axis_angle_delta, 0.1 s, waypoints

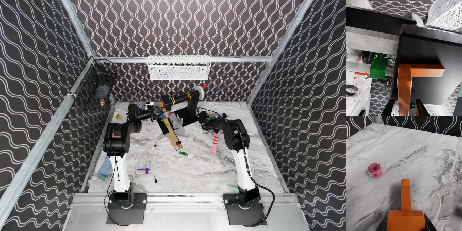R 495 -298 23, 38 -82 -43, -91 -41 -3, 35. L 478 134 206, 32 -95 2, 17 8 98, 24. Camera -125 62 900, 63 0 -78, 0 -100 0

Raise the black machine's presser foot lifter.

right position: -0.4 -0.1 -1.2; rotation: -0.61 0.79 -0.02 1.5; gripper: 0.0
left position: 0.2 0.0 0.0; rotation: 0.29 -0.92 0.28 0.6; gripper: 2.5
